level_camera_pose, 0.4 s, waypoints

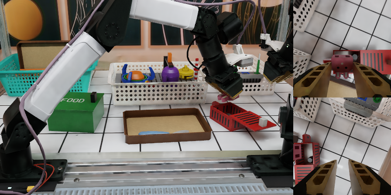R 380 290 872, -17 91 38, 91 0 41, 24. L 235 316 834, 44 88 20, 42 0 -91, 42. Camera 403, 0 37 93, 100 0 0
R595572468483591538591500541024 L559579458544588520542500409042

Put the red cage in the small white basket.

R595572468483591538591501541025 L560582458544587521543500410031
